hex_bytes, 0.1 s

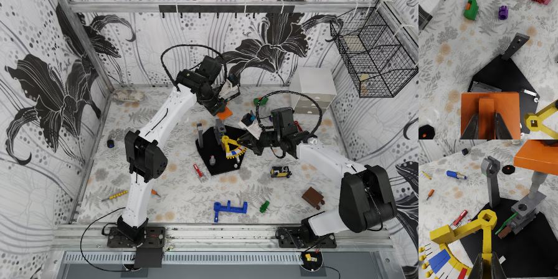R 115 740 439, -79 55 26, 40 14 90, 10. L 38 677 548, 42 86 28, 55 -1 -83, 15. Camera 903, -1 86 52, 100 1 0

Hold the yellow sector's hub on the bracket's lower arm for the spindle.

7AC8548117CA8147DFFFF800800800800800800FFF
